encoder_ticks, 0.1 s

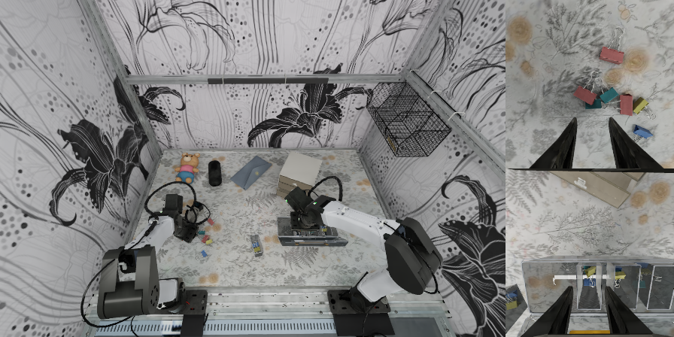R joints 38 89 56 -45 10 39, 258 -139 79, 28 0 -96, -2 -100 0, 44. L joints 5 77 36 -34 9 32, 244 304 44, 27 -11 -96, -47 -88 -3, 43. Camera -123 51 882, 64 0 -76, -1 -100 0
2480,3066,2691,1541,2159,2487,44,2107,2927,2452,1656,2154,2411,43

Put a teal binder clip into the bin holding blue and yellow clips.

2465,3038,2825,1375,2156,2470,44,2100,2919,2437,1686,2163,2413,43
